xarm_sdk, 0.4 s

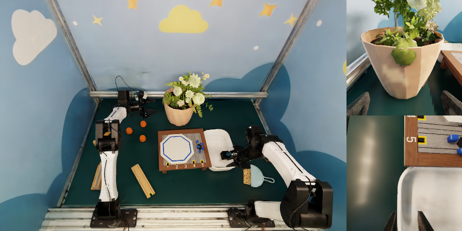R 221 -226 116, 6 50 -86, 99 9 11, 29. L 572 162 141, 16 -98 -9, -99 -16 2, 92. Camera -125 58 890, 64 -1 -77, 0 -100 2
right.set_servo_cartesian([220.8, -226.3, 116.5, 172.5, -29.3, 98.7])
right.set_gripper_position(269)
left.set_servo_cartesian([572.3, 162.0, 140.8, 170.1, -84.8, -70.9])
left.set_gripper_position(850)

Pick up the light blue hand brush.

right.set_servo_cartesian([218.7, -226.7, 121.5, 173.1, -29.1, 98.4])
right.set_gripper_position(273)
left.set_servo_cartesian([572.4, 162.0, 140.9, 170.8, -84.9, -71.6])
